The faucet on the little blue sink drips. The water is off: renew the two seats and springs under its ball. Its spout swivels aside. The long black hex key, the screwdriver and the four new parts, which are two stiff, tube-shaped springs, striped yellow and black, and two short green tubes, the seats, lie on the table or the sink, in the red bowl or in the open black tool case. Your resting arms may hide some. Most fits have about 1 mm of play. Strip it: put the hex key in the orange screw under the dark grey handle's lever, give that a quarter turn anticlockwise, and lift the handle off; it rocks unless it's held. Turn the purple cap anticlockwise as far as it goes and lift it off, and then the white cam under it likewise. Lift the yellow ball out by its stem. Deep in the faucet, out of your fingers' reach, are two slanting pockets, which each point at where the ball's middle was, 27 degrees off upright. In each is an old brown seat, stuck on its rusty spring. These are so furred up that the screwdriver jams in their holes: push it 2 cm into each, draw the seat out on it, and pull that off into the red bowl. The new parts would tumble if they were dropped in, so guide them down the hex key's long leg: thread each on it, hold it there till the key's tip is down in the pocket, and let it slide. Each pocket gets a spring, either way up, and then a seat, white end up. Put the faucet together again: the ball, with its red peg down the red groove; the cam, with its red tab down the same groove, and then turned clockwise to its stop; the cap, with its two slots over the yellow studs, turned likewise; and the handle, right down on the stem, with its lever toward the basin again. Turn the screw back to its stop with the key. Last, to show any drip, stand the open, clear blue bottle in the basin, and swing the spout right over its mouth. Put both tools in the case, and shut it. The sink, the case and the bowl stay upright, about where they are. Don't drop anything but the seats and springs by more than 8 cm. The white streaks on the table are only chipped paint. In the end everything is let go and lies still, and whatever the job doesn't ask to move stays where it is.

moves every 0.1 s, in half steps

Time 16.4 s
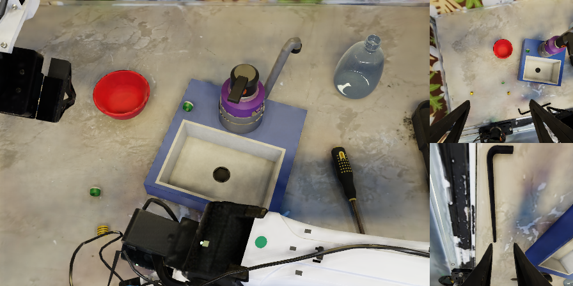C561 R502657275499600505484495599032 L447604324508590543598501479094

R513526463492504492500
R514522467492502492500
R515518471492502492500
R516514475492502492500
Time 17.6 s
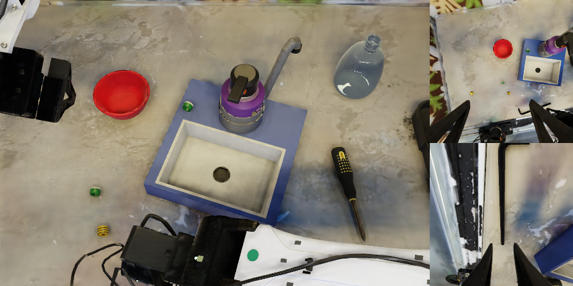C561 R504660271503600501485499599032 L447604324508590543598501479094

hold
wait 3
R494518502
R492534502
R488538503
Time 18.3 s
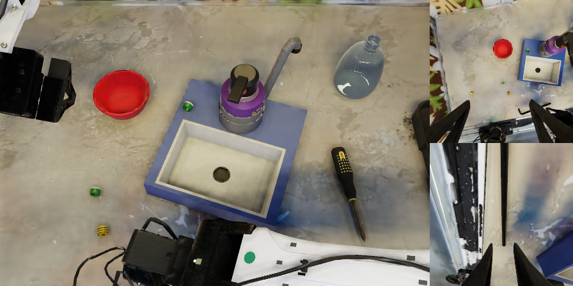C561 R505663270505600500485500599032 L447604324508590543598501479094

R485536504
R481528505502500508500
R483526505503500510500
R485520504502500508500
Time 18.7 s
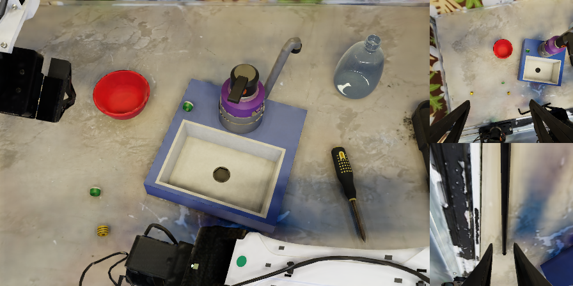C561 R505668270505600500485500599032 L447604324508590543598501479094

R485518504502500506500
R483516505502500506500
R487518504
R488520503
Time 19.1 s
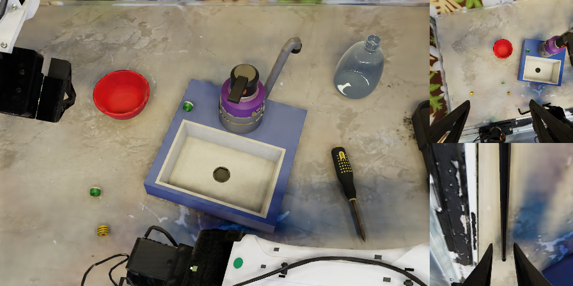C561 R504670271504600501485500599032 L447604324508590543598501479094

R488518503
R488512503
R488506503
R488502503
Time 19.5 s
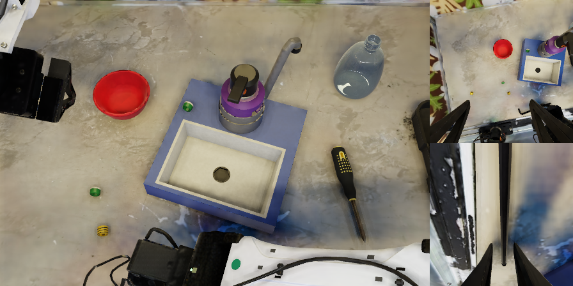C561 R504672271504600501485500599032 L447604324508590543598501479094

R490502503
R490502503
R492502502
R496502501
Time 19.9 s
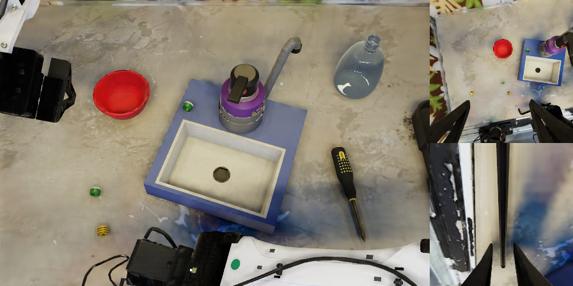C561 R503672271503600501485499599032 L447604324508590543598501479094

hold
hold
hold
hold
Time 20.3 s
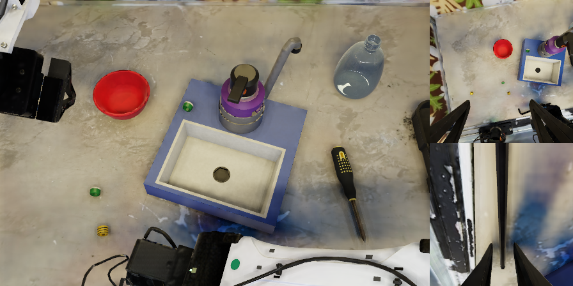C561 R502672271502600501485499599032 L447604324508590543598501479094

R500500500500500500468
R500500500500500500468
R500500500500500500487
R500498500500500500490
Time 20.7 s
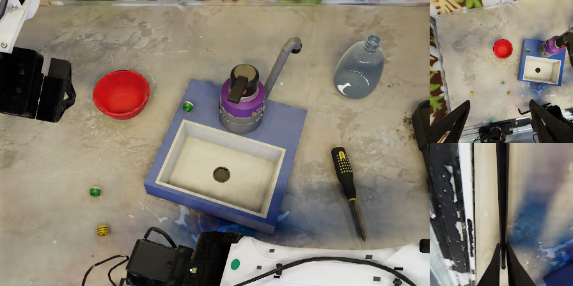C561 R502672271502600501485499599010 L447604324508590543598501479094

R500500500500500500490
R500500500500500500490
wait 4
R500470500 L500500500500500500460
R500440500 L500500500500500500460
R502410499 L500500500500500500460
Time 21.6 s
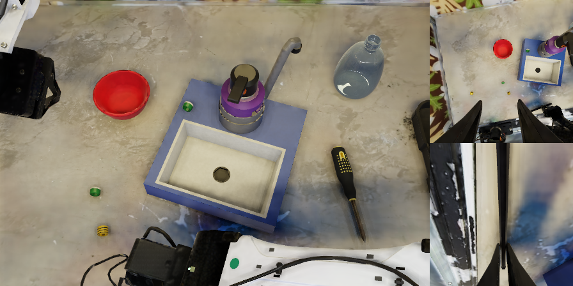C561 R503670271504600500485500599010 L447604324508590543598501479052

R497414503 L500500500500500500474
R496412509511508518490 L514506492491492490483
R500418515518514526490 L529512484482484480495
R500426521524520533490 L541518476471478471500
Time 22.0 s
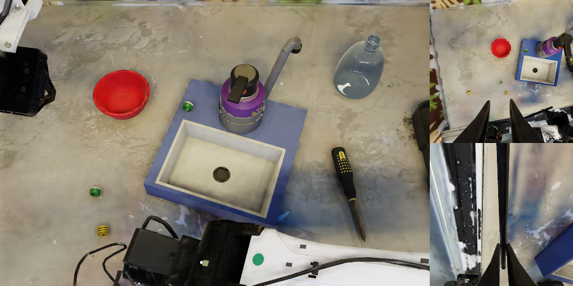C561 R503659271497600504489496599010 L450605324511591541598496482030

R495436528530524540490 L547522468466474466500
R489450534532528541490 L548522464463472463500
R484454540533530543490 L549520459463470463500
R477450544534530547490 L549520459463470463500
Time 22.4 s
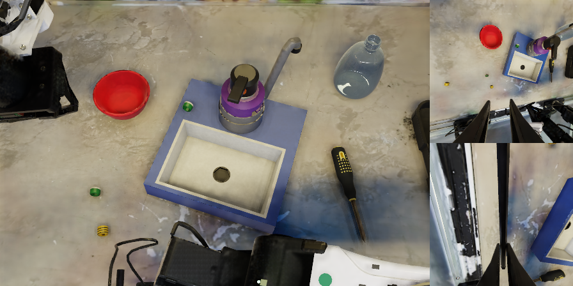C561 R505654273484597517501483599010 L457608320523593529597477496030

R474444547535532551490 L551522459461470463500
R472440547535532552490 L551526459457470464500
R472438547535532552490 L548528458453470465500
R472436547536532554490 L549526459451470466500
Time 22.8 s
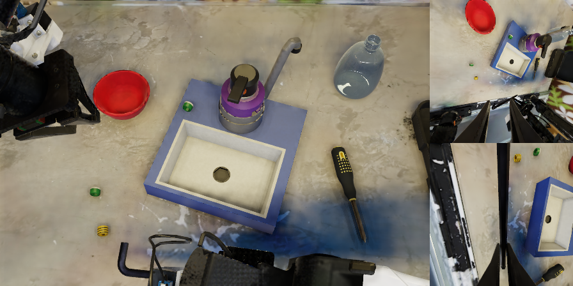C561 R505651277470590532517472594010 L464610315536591518591461514030

R472434549536534554490 L546524458452472468500
R472430549536534556490 L546518458450472468500
R473426551537534558490 L546516458450472470500
R475422551537536558490 L545512459449472473500
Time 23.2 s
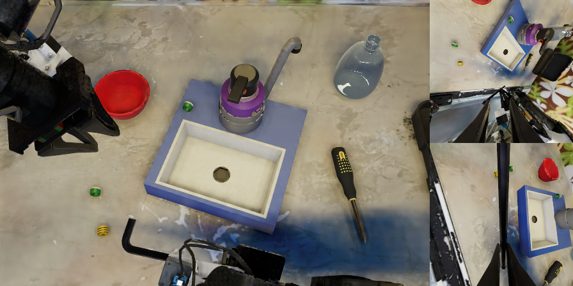C561 R504647281460578548534464587010 L471612310548587505581453534030

R477418550537536560490 L542512457447472473500
R477414550537536560490 L541508460446474476500
R481414551538538562490 L539506460444474476500
R483410550536538563490 L539504460442474479500
